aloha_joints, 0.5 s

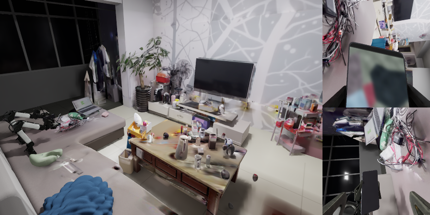R joints -1 73 38 21 -45 78, 368 -85 243, 70 70 -18, -11 -14 -98, 93. L joints 10 76 45 10 41 -67, 397 158 242, 81 -52 -27, 14 -27 95, 81. Camera -313 -2601 1367, 71 59 -39, 64 -77 0
[0.172, 1.322, 0.782, 0.175, 0.713, -1.173, 0.86, -0.009, 1.276, 0.662, 0.369, -0.779, 1.369, 0.99]

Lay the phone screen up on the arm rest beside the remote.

[0.596, 1.347, 1.136, -0.531, 0.733, -0.243, 0.42, -0.430, 1.059, 0.642, -0.130, -0.662, 0.711, 1.00]
